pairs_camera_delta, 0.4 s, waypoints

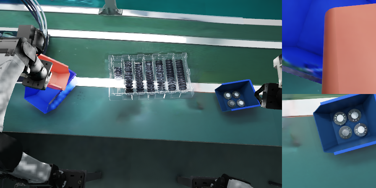R 363 3 548, 3 -6 100, 100 8 -2, 39. L -357 -44 698, -20 28 94, 20 -93 32, 3. Camera 803, 0 -38 -93

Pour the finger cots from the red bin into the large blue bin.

R: position x=+0 y=+0 z=+0 grip=-1 | L: position x=+159 y=+36 z=-18 rotation rx=-1.6 ry=+26.6 rz=-3.8 grip=-3
